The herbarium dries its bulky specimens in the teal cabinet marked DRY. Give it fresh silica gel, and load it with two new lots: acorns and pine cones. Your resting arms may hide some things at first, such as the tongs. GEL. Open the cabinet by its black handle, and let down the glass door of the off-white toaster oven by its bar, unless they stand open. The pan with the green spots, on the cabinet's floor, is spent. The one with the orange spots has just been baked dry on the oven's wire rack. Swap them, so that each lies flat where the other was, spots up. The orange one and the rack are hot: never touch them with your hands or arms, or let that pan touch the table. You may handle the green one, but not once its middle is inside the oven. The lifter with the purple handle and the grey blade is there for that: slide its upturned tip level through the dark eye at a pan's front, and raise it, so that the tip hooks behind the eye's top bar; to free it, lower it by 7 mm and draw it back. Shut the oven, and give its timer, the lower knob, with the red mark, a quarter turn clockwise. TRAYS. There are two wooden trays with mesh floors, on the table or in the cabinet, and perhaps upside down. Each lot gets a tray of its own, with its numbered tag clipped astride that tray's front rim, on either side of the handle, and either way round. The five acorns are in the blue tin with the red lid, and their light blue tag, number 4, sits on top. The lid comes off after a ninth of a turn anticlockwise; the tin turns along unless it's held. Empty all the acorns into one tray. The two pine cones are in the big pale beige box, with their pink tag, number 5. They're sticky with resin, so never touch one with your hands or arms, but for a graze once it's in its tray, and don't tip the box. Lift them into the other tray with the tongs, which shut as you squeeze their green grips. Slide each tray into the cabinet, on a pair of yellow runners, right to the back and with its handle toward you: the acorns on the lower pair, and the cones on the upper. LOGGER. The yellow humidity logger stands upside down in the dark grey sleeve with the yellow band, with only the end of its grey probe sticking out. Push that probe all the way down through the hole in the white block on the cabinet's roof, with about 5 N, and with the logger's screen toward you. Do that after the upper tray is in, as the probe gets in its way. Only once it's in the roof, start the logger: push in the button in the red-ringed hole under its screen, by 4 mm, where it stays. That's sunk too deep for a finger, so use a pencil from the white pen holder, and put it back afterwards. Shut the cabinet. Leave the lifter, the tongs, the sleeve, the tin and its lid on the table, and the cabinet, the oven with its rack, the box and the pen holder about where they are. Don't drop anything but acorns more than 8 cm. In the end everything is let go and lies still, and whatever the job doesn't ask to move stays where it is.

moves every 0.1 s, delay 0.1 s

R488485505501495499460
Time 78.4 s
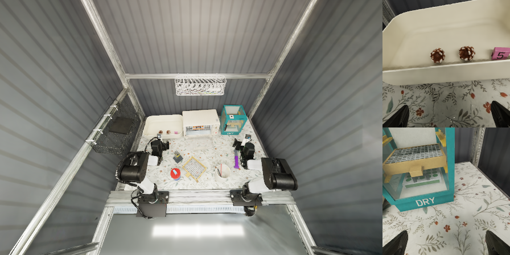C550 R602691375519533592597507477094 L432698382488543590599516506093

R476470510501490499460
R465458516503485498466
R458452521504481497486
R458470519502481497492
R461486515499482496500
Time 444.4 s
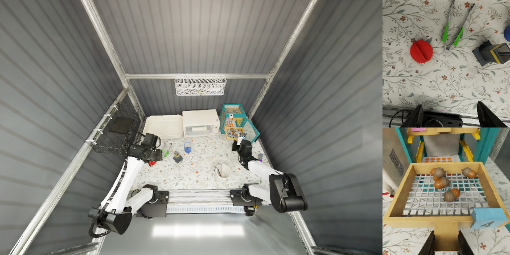C550 R590686372508545589599502490026 L439668330495594533599500513061

R499498514
R499498514
R498498513
R498498513
R498498511
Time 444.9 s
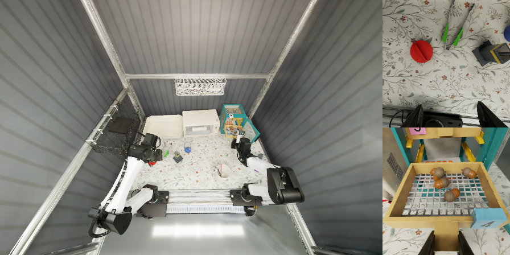C550 R589686377508545589599502490026 L439668330495594533599500513061

R499499510
R499499511
R499499511
R499499508
R499499505
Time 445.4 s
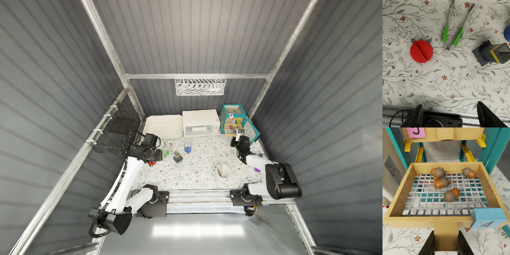C550 R589686380509545589599501489026 L439668330495594533599500513061

R499499503
R499499503
R499499503
R499499503
R499499503
R499499502
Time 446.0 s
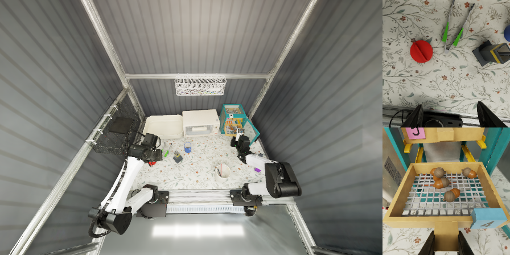C550 R589686380509545589599501489026 L439668330495594533599500513061

hold
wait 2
R501499504500498500490
R503499508500496500490
R504499512501495500490
R504501512500494499490
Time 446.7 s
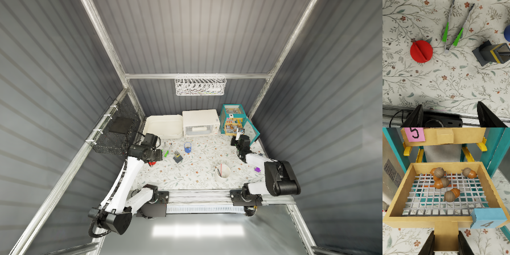C550 R590685383507544590600502491026 L439668330495594533599500513061

R503502512500494499490
R503503513499494499490
R502503517499495499490
R501504520499496499490
R499504521499497499490
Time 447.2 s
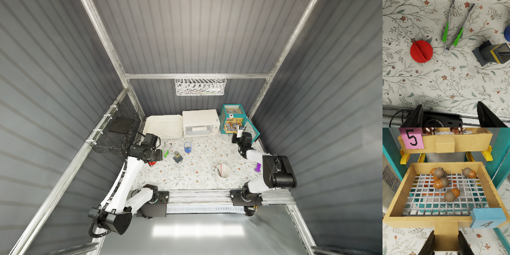C550 R592685390502543590600502497026 L439668330495594533599500513061

R499505521
R499505522
R499505524
R499504515
R500504513
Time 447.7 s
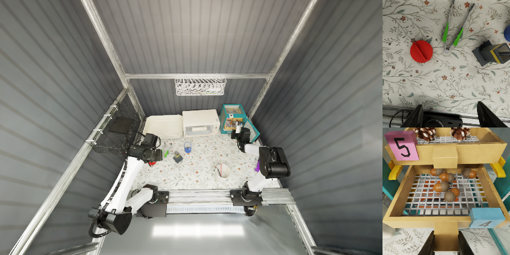C550 R592686400501543590600502498026 L439668330495594533599500513061

R501505511
R501506514
R501507508
R500508505
R501508504
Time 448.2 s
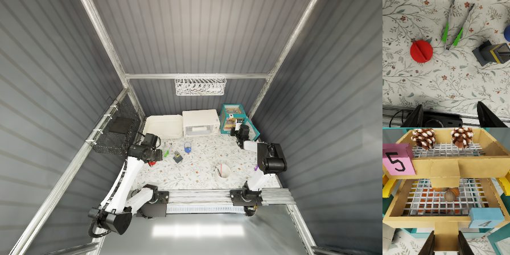C550 R592685405501541591600502498026 L439668330495594533599500513061

R501508506497500499490
R501509506497500499490
R501510506496500499490
R501510505496501499490
R502510502496501499490
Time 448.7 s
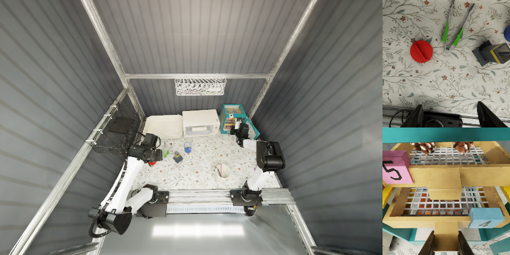C550 R592684410500540591600502499026 L439668330495594533599500513061

R501511498496501499490
R501512496495501499490
R501512496495501499490
R501512496495501499490
R501512496495501499490
R501511496496501499490
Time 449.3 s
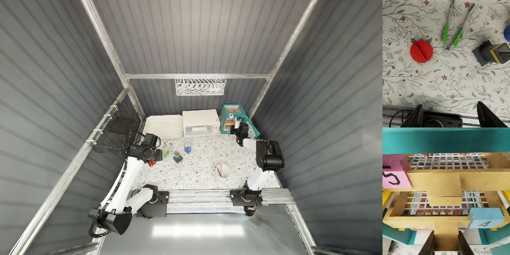C550 R592685410500541591600502499026 L439668330495594533599500513061

R501509497497500500490
R501506498
R501503498
R501502499
hold
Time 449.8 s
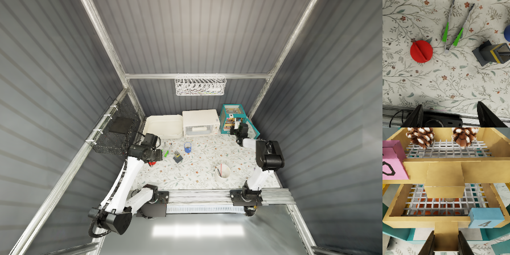C550 R592687410500544590600502499026 L439668330495594533599500513061

hold
hold
hold
R500501499500500500515
R500501499500500500515
R500501499500501500514
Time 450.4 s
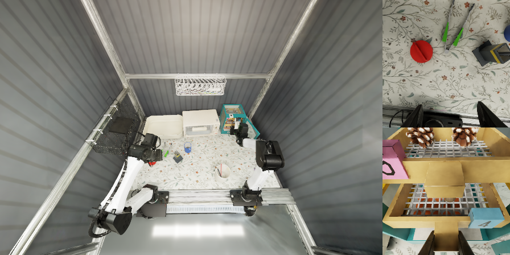C550 R592687410500543590600502499032 L439668330495594533599500513061

R500502499
R500503498
R500503498
R500503498504500500500
R500502498509500500500
R500501499513500500500
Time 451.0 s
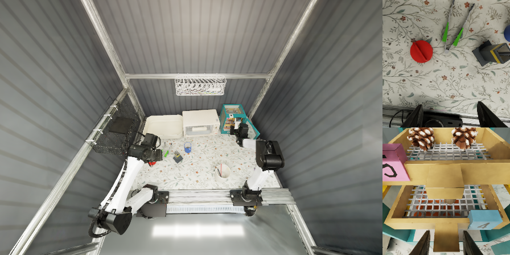C550 R592687409500541591600502499039 L439668330495594533599500513061

R500497502516500500500
R500492504519500500500
R500488504521500500500
R500486504517500500500
R500485503512499500500
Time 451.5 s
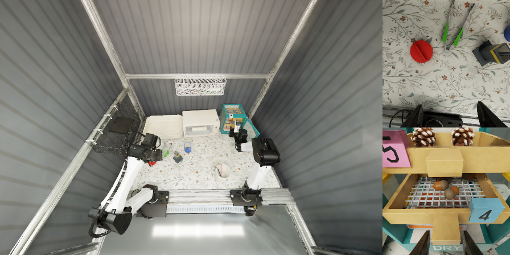C550 R592690409501527596600502499039 L439668330495594533599500513061

R500485503508499500500
R499490502505499500500
R499496501
hold
hold
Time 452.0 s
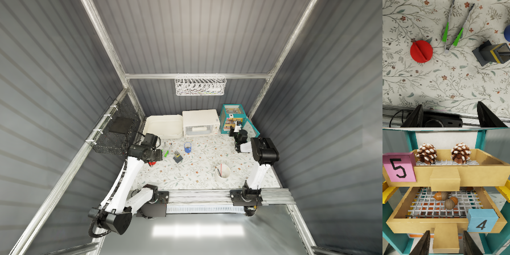C550 R592686410501518598600502499039 L439668330495594533599500513061

R499502500
R498503500
R499503500
R499502500
hold
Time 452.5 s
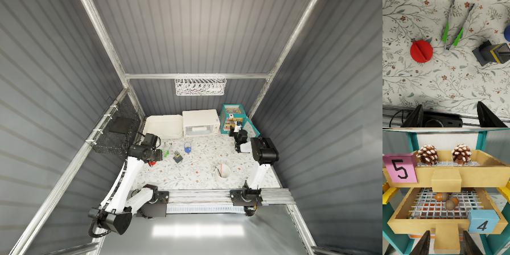C550 R592686410500518598600502500039 L439668330495594533599500513061

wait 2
R500501500499501500495
R500501500499501500495
R501501500499501500495
R501501500499501500495
R501500500499500500495
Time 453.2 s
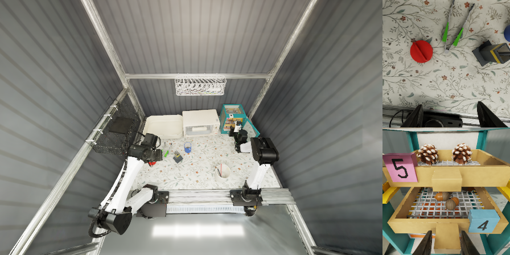C550 R592686410500518598600502500034 L439668330495594533599500513061

R501500500500500500495
R501499500500500500495
R500498500501500500495
R500498500501500500495
R500498500501500500495
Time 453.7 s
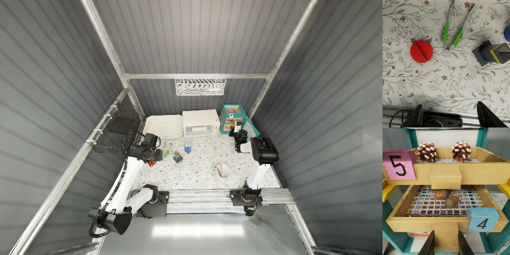C550 R592687410500519598600502499026 L439668330495594533599500513061

R500498500501500500495
R500498500501500500495
R500498505501500500508
R499498509
R499498514
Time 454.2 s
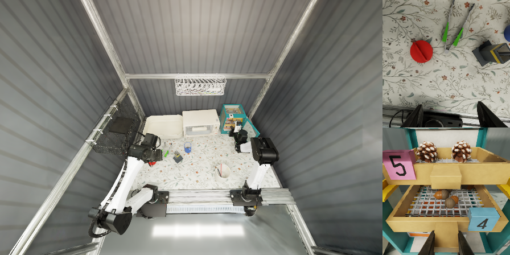C550 R592687410500519598600502499026 L439668330495594533599500513061

R500497517
R499497517
R499498515
R499498513
R499498512
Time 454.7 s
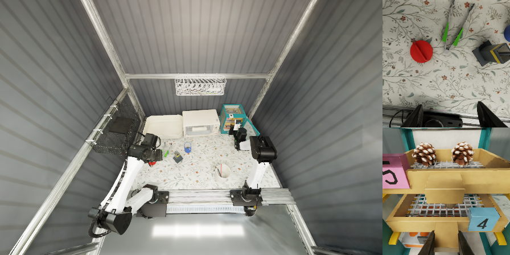C550 R592687415500519598600502499026 L439668330495594533599500513061

R499497512
R498497513
R498497510
R499498507
R498497506
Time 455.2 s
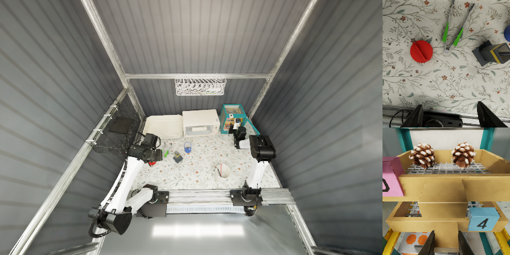C550 R592687417500519598600502499026 L439668330495594533599500513061

R498498506
R498498506
R498497506
R498497506
R498497506
R499497506
R499497506
R498497506
R498497506
R498497506
R498497506
R498497506501500500518
R499497506501500500518
R498499504500500500511
R498503500
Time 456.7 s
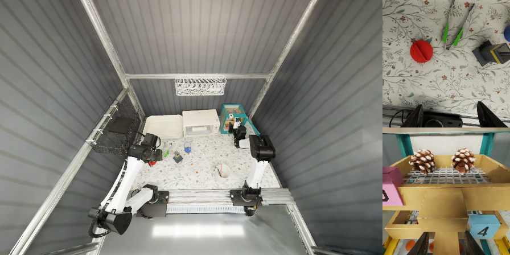C550 R592685419500517599600502499043 L439668330495594533599500513061

R499506499
R500505499
R501504489
R501503479
R501503479
R501491478
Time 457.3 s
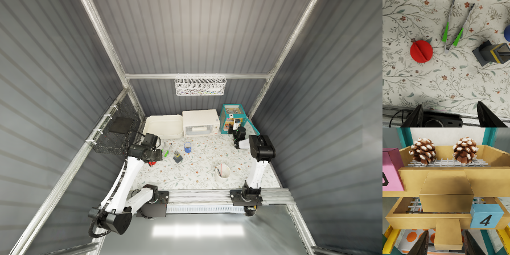C550 R592692415500524597600502500043 L439668330495594533599500513061

R502477482506500500500
R502475480507500500500
R502476486507500500500
R502478488506500500500
R502479489506500500500
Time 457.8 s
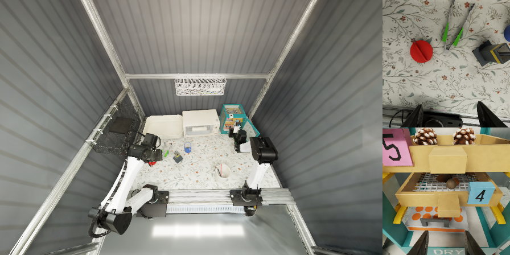C550 R592691409500524597600502500043 L439668330495594533599500513061

R502480488506500500500
R502480488506500500500
R502480488506500500500
R502480488506500500500
R503479490506500500500
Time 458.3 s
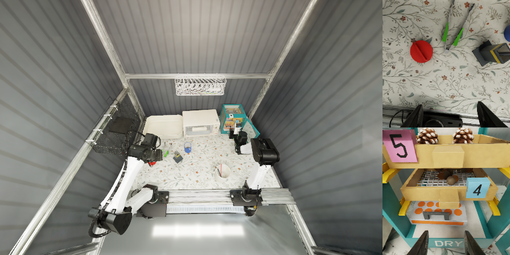C550 R592690406500524597600502500043 L439668330495594533599500513061

R503480493506500500500
R502481496506500500500
R502482497506500500500
R502483496505500500500
R503483496505500500500
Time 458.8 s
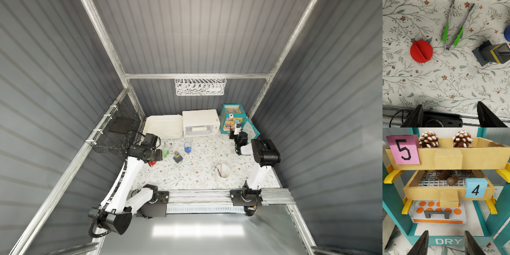C550 R592689404500523597600502500043 L439668330495594533599500513061

R502485497504500500500
R501489499503500500500
R501496499
hold
R501502499
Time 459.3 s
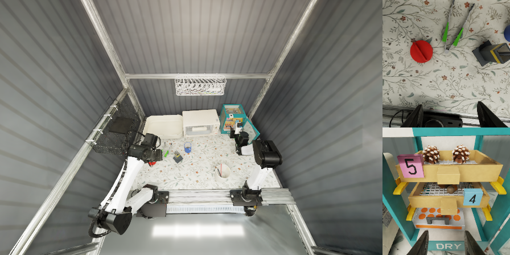C550 R592685404500519598600502500043 L439668330495594533599500513061

hold
hold
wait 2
R506502487497503501500
R513503473493506502500
R519504464491508503500
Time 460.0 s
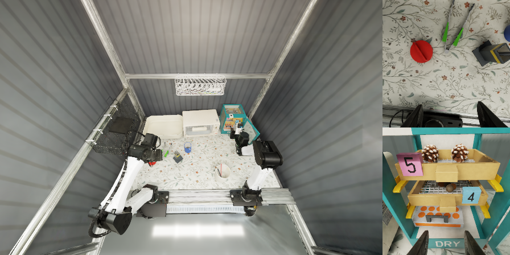C550 R593685400501521598600502499043 L439668330495594533599500513061

R522505462489509503500
R523512462487510504500
R522517461485510504500
R521521460485511505500
R522523459484511505500
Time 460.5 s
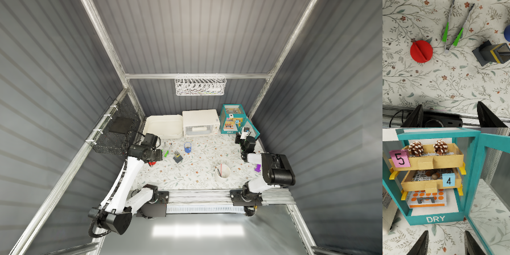C550 R600682386509528596599504489043 L439668330495594533599500513061

R521524459484511505500
R522524458483510505500
R521526457483510505500
R519527458483510505500
R517530457482509505500
